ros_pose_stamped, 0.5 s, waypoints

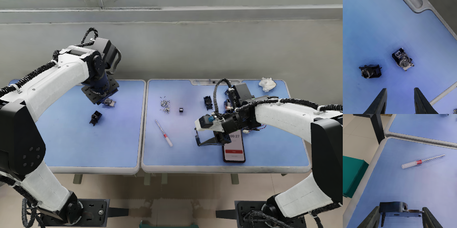R 242 -97 54, -16 78 -60, 98 21 1, 56. L 376 247 91, 18 18 -97, 70 -71 0, 37. Camera 2 -1 703, 45 1 -89, 1 -100 0
right_pose: {position: {x: 0.2416, y: -0.0970, z: 0.0536}, orientation: {x: -0.560, y: -0.699, z: -0.285, w: 0.342}}
right_gripper: {position: 0.0558}
left_pose: {position: {x: 0.3761, y: 0.2474, z: 0.0909}, orientation: {x: -0.918, y: -0.377, z: -0.116, w: 0.049}}
left_gripper: {position: 0.0365}

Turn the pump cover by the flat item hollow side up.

right_pose: {position: {x: 0.2450, y: -0.0771, z: 0.0525}, orientation: {x: -0.549, y: -0.619, z: -0.382, w: 0.411}}
right_gripper: {position: 0.0488}
left_pose: {position: {x: 0.3759, y: 0.2472, z: 0.0910}, orientation: {x: -0.918, y: -0.377, z: -0.115, w: 0.048}}
left_gripper: {position: 0.0371}
